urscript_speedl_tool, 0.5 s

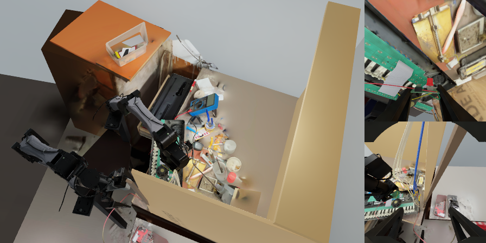R -187 949 271, 83 53 -14, -17 -1 -99, 92. L -38 1160 451, 10 99 -11, 68 -15 -72, 50. Camera 1355, 0 86 52, 100 0 0

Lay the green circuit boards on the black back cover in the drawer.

speedl(in_tool([0.000, 0.000, 0.000, 0.00, 0.00, 0.00]), a=5) # right
rq_move(0) # right
speedl(in_tool([0.000, 0.002, -0.001, 0.00, 0.00, 0.00]), a=5) # left
rq_move(132) # left
